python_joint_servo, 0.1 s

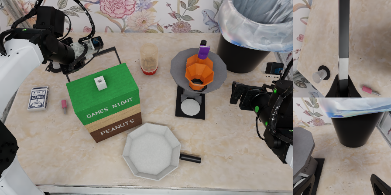R joints 0 69 33 10 1 6, 372 -305 157, 89 -1 -45, -6 -99 -10, 95. L joints -5 109 96 -48 5 63, 467 251 164, 49 -12 -86, -82 -39 -41, 12. Camera 3 -1 710, 51 3 -86, 3 -100 -2
right.servo_j([-0.002, 1.208, 0.571, 0.166, 0.011, 0.112])
right.gripper.move(0.095)
left.servo_j([-0.086, 1.896, 1.668, -0.832, 0.087, 1.094])
left.gripper.move(0.012)

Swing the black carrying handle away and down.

left.servo_j([-0.047, 2.011, 1.723, -0.839, 0.150, 1.116])
left.gripper.move(0.008)
